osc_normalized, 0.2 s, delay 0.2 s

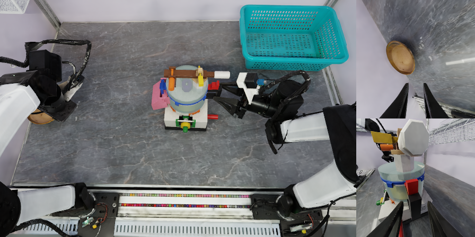R 324 -110 131, 37 93 -6, 93 -38 -1, 46. L 277 403 109, 17 43 -89, -44 -77 -46, 29. Camera 5 -2 693, 38 3 -92, 1 -100 -3

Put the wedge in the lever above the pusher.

[0.000, 0.000, 0.000, 0.000, 0.000, 0.000, 0.03, 0.006, 0.036, -0.041, 0.045, 0.050, -0.018, 0.39]
